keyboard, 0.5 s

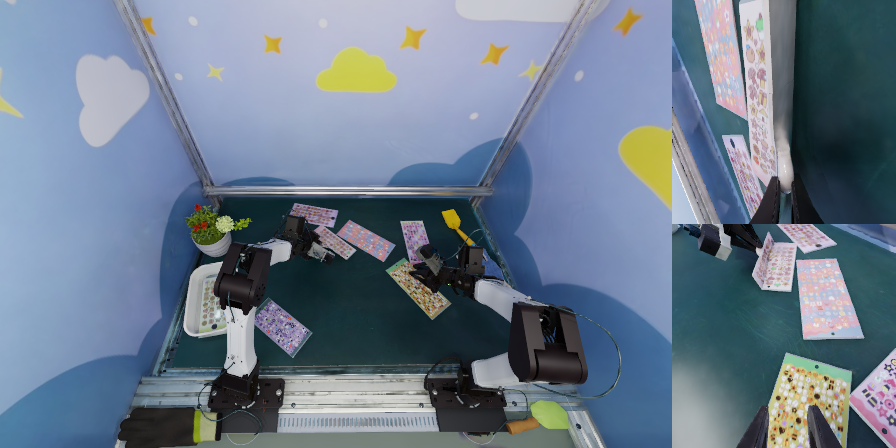R 268 795 458, -67 55 50, 61 2 79, 28. L -57 863 611, 48 70 53, -44 71 -55, 9. Camera 893, 1 77 64, 100 -1 0

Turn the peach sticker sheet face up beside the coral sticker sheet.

R> x1 L> a1 f1 x7
